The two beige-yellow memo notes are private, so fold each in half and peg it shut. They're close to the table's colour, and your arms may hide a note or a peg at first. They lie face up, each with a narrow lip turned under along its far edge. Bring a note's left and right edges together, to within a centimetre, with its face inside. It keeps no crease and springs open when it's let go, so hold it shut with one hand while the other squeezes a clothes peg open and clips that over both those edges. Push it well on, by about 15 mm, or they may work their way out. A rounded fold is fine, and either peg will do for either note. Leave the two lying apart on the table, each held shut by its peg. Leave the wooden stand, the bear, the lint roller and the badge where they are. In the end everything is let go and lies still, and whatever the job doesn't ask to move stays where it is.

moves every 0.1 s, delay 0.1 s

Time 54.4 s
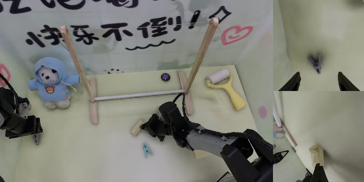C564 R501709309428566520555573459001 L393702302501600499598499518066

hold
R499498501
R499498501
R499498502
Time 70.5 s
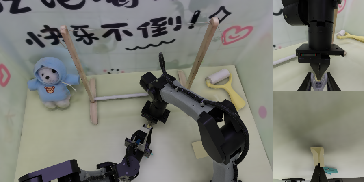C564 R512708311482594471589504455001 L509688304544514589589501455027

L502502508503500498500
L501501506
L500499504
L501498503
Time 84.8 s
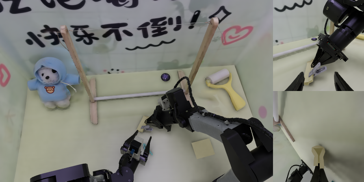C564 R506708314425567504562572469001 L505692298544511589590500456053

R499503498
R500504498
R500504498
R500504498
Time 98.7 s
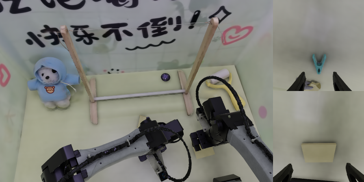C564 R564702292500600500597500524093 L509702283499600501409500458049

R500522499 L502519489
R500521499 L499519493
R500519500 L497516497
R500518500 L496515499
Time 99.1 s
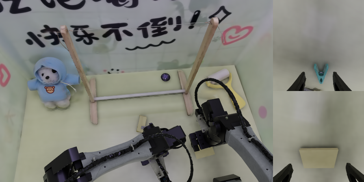C564 R564706292500600500597500524093 L511706280500600501408500461049

R500518499 L496515499
R500515498 L496513498
R500515497 L496513498
R501515497 L495513498
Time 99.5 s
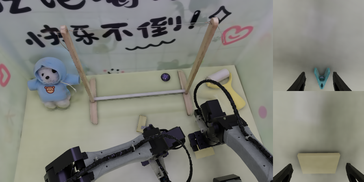C564 R564709293500600501597500524093 L511708280500600501408501461049

R501514496 L495512498
R501512496 L495510498
R501509496 L495508498
R501509496 L494506498
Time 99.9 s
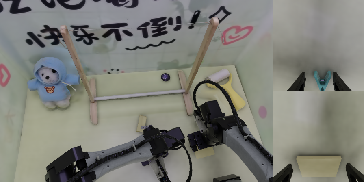C564 R564710293500600501597500525093 L511710280501600501408501461049

R501509495497501499500 L494506498
R501509495497501499500 L494506497
R501507495 L495505498
R501504497 L497503499
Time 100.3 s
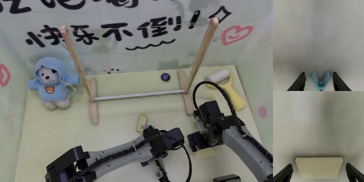C564 R564712292500600500597500524093 L511711280500600501408500460049

L499501500
L499501500
hold
hold
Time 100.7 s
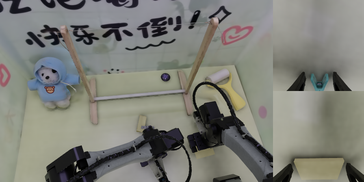C564 R564712292501600499597500524093 L510712280499600501409499460049

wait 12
L500501500500501500488
L500502500500501500488
L500501500500501500481
L501501500500501500486
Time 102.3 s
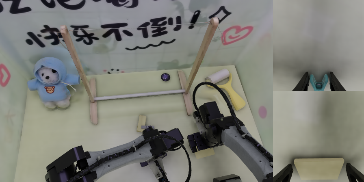C564 R564712292501600499597499524093 L510712280499600500409499460035

L501500500500500500493
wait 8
L496486498
L490472496501500498500
L488468495500500499500
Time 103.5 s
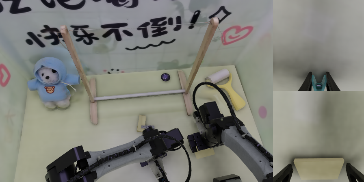C564 R564712292501600499597499524093 L510712279498600500409499460026

L488464495
L492469496
L495476497
L497481498
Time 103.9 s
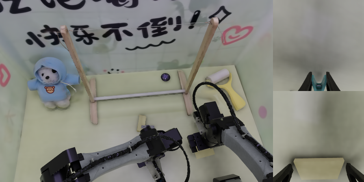C564 R564712292501600499597499524093 L507707278497600500409497460026

L499482499
L500482499
L500484499
L500489500
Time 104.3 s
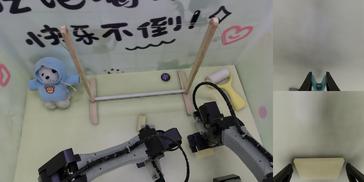C564 R564712292501600499597499524093 L506705278498600500409498460026

L500496500
hold
L500503499
L500503499
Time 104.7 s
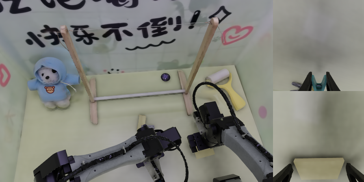C564 R564712292501600499597499524093 L507702278500600501409500460026

L500503499
L500502500
L500502500
L500502499
L500502499
L500502499
L500502500
L500502500
L500502500
L500502499
L500502499
L500502500
L500502500
L500502500
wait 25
R500502501
R500504500
R500504501500500500477
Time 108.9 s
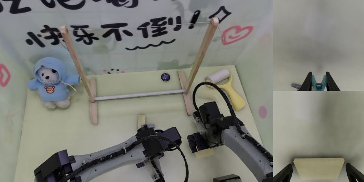C564 R564713292501600499597499524093 L507702278500600501409500460026

R500503502501500500477
R500502502501500501488
R500502501
R500502501
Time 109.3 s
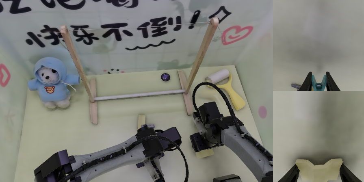C564 R564713292501600498597499524071 L507702278500600501409500460026

R500502501
R499492505503500501500 L499494500499498498500
R499481507505499501500 L498489499499495495500
R496484506503502500500 L498483498498489489500
R494487504501505500500 L499474498499484483500
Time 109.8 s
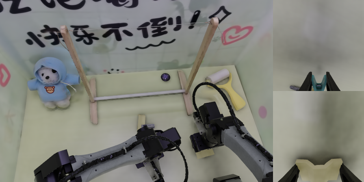C564 R564712292501600499597499524071 L506704277499600499409499459026

R488490503500511500500 L504465501500480477500
R484491501500516500500 L510461503500478474500
R481491503501519501500 L514465502500478473500
R480490507503522501500 L514470500499477474500
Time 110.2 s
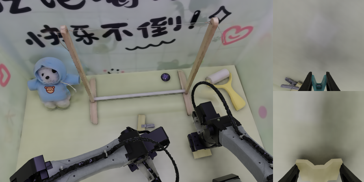C564 R560711291501600499599499517071 L503698275515599498417511445026

R480491507502523502500 L515472500498477474500
R480491506502524502500 L517470501498477473500
R479491505502524502500 L520469503499476472500
R478491505502524502500 L521468503499476471500
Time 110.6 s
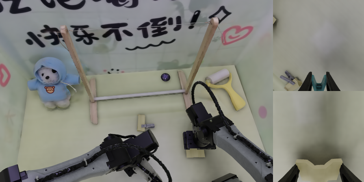C564 R555711291501600499600499499071 L503695273533594500433523430026

R478491505502524502500 L522468503499476471500
R479492505502524502500 L524468503499477471500
R478492505502524502500 L526467503500477470500
R477493505502524502500 L526467503500477470500
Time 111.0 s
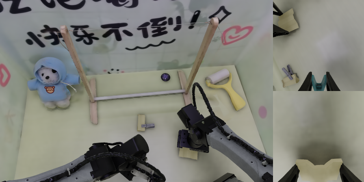C564 R549710290501600498598499479071 L505692272550587507455532417026

R477493506502524502500 L525467505501476470500
R477493506502524502500 L526465508501475469500
R477493506502524502500 L526464510501474469500
R476494506503524503500 L526463511501474468500
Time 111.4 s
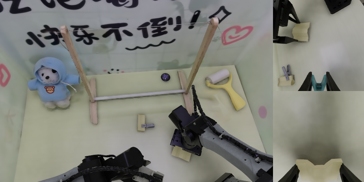C564 R544711289501600498592498461071 L508691269562577516478536410026

R477494505503523503500 L526462512501473467500
R478494505502522503500 L525461513501473467500
R486497503501516502500 L525460514501473466500
R493501501500511501500 L525461516501473466500
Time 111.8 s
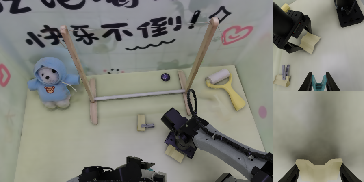C564 R539711289501600498583499444071 L513690268572564528503537407026

R497502501500506500500 L523466516501473466500
R498503500500504500500 L521470517500473467500
R498502500 L519469518499472467500
R498501500 L519466519499472465500
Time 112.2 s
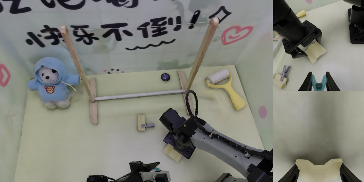C564 R538712289500600498579499439071 L518690268576549543528534410026

R498499501501501500515 L517466520499472465500
R498499500501501500515 L516467520499473465500
R499499500500501500516 L515467521499473464500
R499499500500501500508 L516465522499473463500
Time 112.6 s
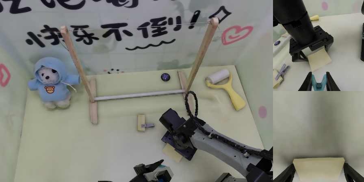C564 R538713289500600498579499439087 L523692271573536558552527419026

R497488503502501501500 L517463523499475464500
R495477505503501503500 L516463524499477465500
R496478504498501505500 L512477521500482471500
R497481503493501508500 L508491517500487478500
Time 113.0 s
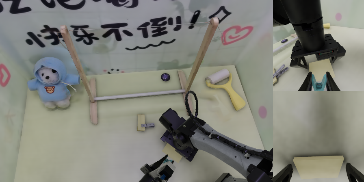C564 R537711289500600498578499438093 L528691276566522572571514431026

R500489499490501507500 L504498514500491483500
R501491496486500509500 L504495512500494485500
R497490494485498511500 L506489511500495485500
R496490495488498510500 L506484511500495485500
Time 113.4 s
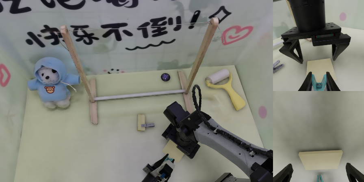C564 R537708290492599490576499435093 L529698278564519575574510434026

R494488494487497511500 L506484511500495487500
R494487493485497513500 L506486511500496488500
R495491494488497510500 L505486510500496489500
R496496493492497507500 L503486509500496490500
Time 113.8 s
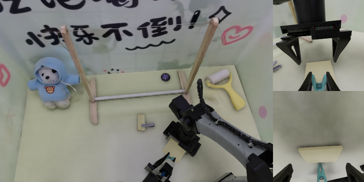C564 R537707289483596478576499435093 L531699279564516575575507435026

R496500492495496505500 L502486507500497491500
R497503493497496503500 L502486506500497492500
R498506493497497502500 L502486506500497492500
R498505494498497502500 L502486506500497492500
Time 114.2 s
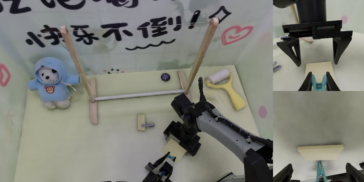C564 R536707288480595474577499436093 L531699279564515576576507435026

R498503496498498502500 L502487506500497492500
R497500497 L501490504500497494500
R498500498 L499494503500498496500
R498499497 L499498502
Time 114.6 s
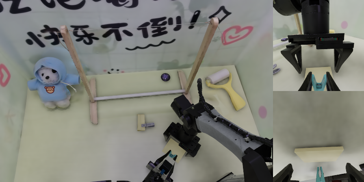C564 R536708287480594473577498437093 L532696281563511577577502436026

R498500497 L499500501
R499500498
R499500498
hold
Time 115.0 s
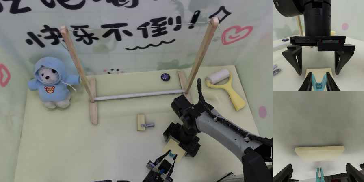C564 R536708287479594472578499437093 L532695281563510577578501437026

hold
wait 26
R501502502501499500500 L503502502500499501500
R502505503 L505504505500498501500
R503506503501498500500 L507505507500497501500
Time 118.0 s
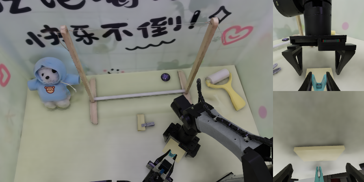C564 R536708287479594472578499438093 L532696281562511577578501437026

R503507505 L507503507500497501500
R501508506 L505501505500497500500
R499509506502498501500 L502499503
R498510505502498501500 L501499502501498498500
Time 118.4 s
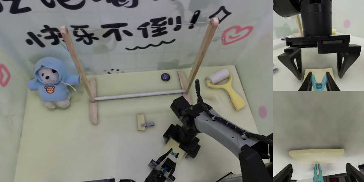C564 R536710286480593470579497439093 L534698283561512578578503438026

R498508505503498501500 L500499502501498498500
R499505506503499501500 L500498502500498498500
R499502507503499501500 L500498502
R499501507503499501500 L500498502
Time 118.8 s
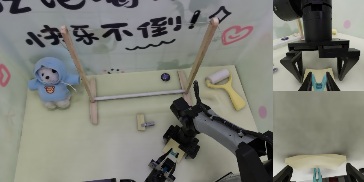C564 R536712285480593469580497440093 L534698283561512578579502438026

R499501506503499501500 L500498502
R499501506503499501500
R499501506
R500500504
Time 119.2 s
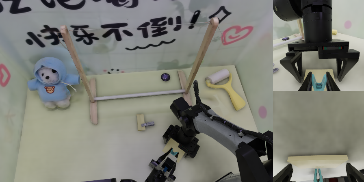C564 R536712286480593470580499440093 L534698283560511579579502439026

R500500503
hold
hold
R500501501 L500502500
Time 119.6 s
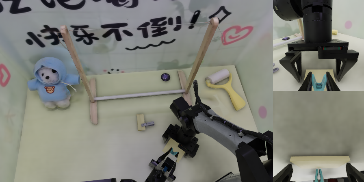C564 R536712287479593471581500441093 L534698283560511579580502440026

R500502500 L501504499
L501505499
L500504499
R501501500500500499489 L499504499
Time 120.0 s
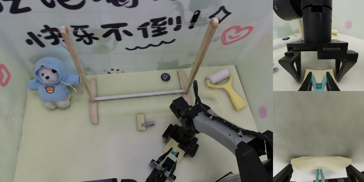C564 R535712287479594471581500441093 L534698283560511580580501440026

R501501499500500499490 L499504499
R501501499500500499482 L499504499
R501500499500501500487 L499505499
R503495500500502500487 L500504499
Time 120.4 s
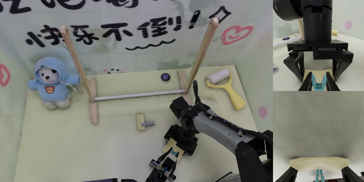C564 R536712287479594471581500441075 L534698284560511580580501440026

R504491499501502500491 L500504499
R504492497 L499504499
R503489496501501500494 L500504499
R502488495502500501494 L499504499
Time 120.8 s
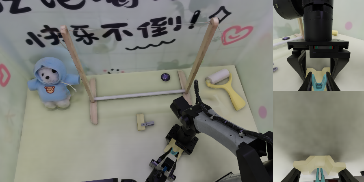C564 R536712287479594472581500441064 L534698284560510580580500440026

R502487495502500501491 L499503499
R502487495502500501494 L499502499
R502488495502500501491 L499502499
R501489496502500501494 L499502499
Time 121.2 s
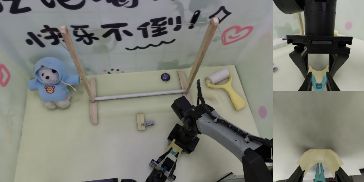C564 R536709287478594475581503441052 L534698284560510580580500440026

R500494497 L499501499
R500499498
hold
hold
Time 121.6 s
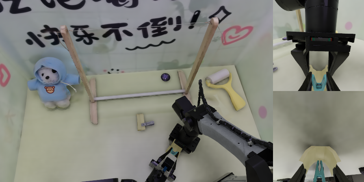C564 R536708287477594476581504441048 L534698284560510580580500440026

hold
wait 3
R499498501
R499498501
R499498501
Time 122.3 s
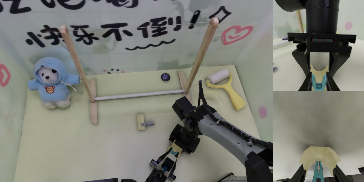C564 R536708287478594476580504441048 L534698284560510580580500440026

hold
hold
hold
hold
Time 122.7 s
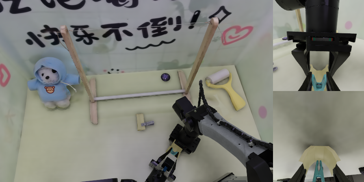C564 R536708287477594476580504441048 L534698283560511579580501440026

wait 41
R500500500499500500493
R500500500499500500493
R500501499499500500491
R501501499499500500495
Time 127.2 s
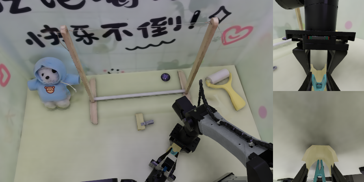C564 R536708287477594476580505441040 L534698283560511579580501440026

R501501499499500499495 L498492500
L495483500
L493471495
L494462491
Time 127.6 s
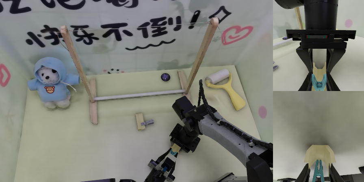C564 R536708287477594476580504441035 L532698283560514579579504439026

L498458491501500494500
L503452494502499489500
L506451498502498487500
L506454501502498486500
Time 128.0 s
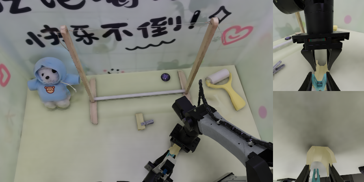C564 R536708287478594476580504441035 L530695281560519578578509438026

L508461504502498486500
L510465506502498485500
L511469507502498485500
L512471507502498485500
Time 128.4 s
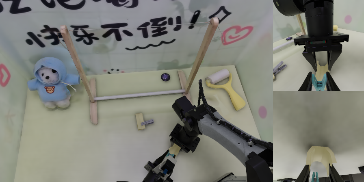C564 R536708287478594476580504441035 L530694280559520578578510438026

L513472507502498485500
L514475509502498486500
L514476510502498486500
L513474510502498485500
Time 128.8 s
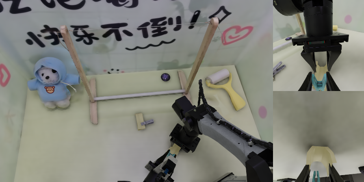C564 R536708287478594476580504441035 L530694281559520578578510439026

L512472508502499485500
L512471506502499485500
L512469505502499484500
L512469505502499484500
